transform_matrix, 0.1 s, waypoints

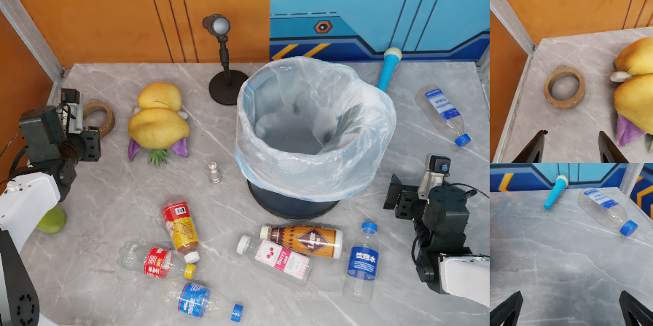R 377 -320 67, 89 -12 -45, -13 -99 0, 93. L 472 396 128, 79 13 -60, 3 -98 -17, 51. Camera -4 -5 854, 48 6 -88, 2 -100 -5
right matrix: 0.444 -0.132 0.886 0.377 -0.057 -0.991 -0.119 -0.320 0.894 0.002 -0.447 0.067; gripper: 0.093
left matrix: 0.614 0.034 0.789 0.472 -0.115 -0.985 0.132 0.396 0.781 -0.172 -0.601 0.128; gripper: 0.051

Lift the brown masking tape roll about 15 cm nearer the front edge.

left matrix: 0.758 -0.161 0.632 0.483 -0.200 -0.980 -0.010 0.394 0.621 -0.118 -0.775 0.107; gripper: 0.043
